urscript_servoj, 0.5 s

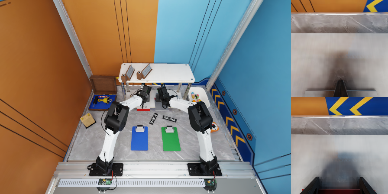R joints 29 126 93 -9 20 20, 540 -71 79, 77 3 -64, 2 -100 -3, 60. L joints -28 127 97 -18 -21 -20, 534 81 80, 72 1 -69, 0 -100 -1, 0. Camera -143 75 863, 65 -1 -76, -1 -100 1
servoj([0.5053, 2.2032, 1.6278, -0.1631, 0.3488, 0.3527]) # right
rq_move(95) # right
servoj([-0.4935, 2.2181, 1.6890, -0.3067, -0.3588, -0.3560]) # left
rq_move(255) # left

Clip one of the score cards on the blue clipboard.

servoj([0.5197, 1.9479, 1.2144, 0.4078, 0.3656, 0.4119]) # right
servoj([-0.4930, 2.1952, 1.6438, -0.1058, -0.3551, -0.3539]) # left
